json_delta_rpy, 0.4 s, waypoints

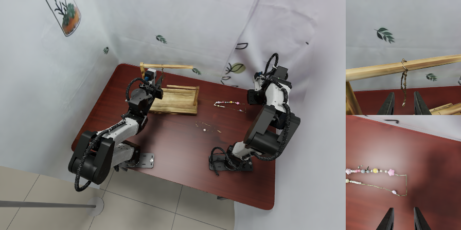R 287 -339 104, 36 1 -93, 0 -100 -1, 26. L 329 116 215, 95 -31 1, -31 -95 1, 25. Camera -198 25 862, 46 2 -89, 3 -100 -1

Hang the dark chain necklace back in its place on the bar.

{"right": {"position": {"x": 0.0, "y": 0.0, "z": 0.1}, "grip": 0.28}, "left": {"position": {"x": -46.1, "y": 29.1, "z": 12.6}, "rotation": {"roll": 2.7, "pitch": 7.5, "yaw": -5.4}, "grip": 0.28}}
